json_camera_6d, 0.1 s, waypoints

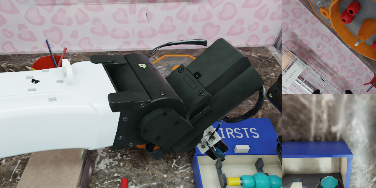R 311 173 489, 17 71 68, -1 69 -72, 15. L 54 -2 448, 7 -21 98, -71 68 20, 27. Camera 543, 0 -71 -70
{"right": {"position": [0.311, 0.173, 0.489], "rotation": [0.985, -0.122, -0.125, -0.006, 0.693, -0.721], "gripper": 0.015}, "left": {"position": [0.054, -0.002, 0.448], "rotation": [0.705, 0.702, 0.099, -0.706, 0.680, 0.198], "gripper": 0.027}}

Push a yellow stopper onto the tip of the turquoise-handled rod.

{"right": {"position": [0.306, 0.187, 0.512], "rotation": [0.986, -0.113, -0.121, -0.008, 0.698, -0.716], "gripper": 0.000}, "left": {"position": [0.054, -0.002, 0.447], "rotation": [0.703, 0.704, 0.099, -0.708, 0.679, 0.195], "gripper": 0.029}}
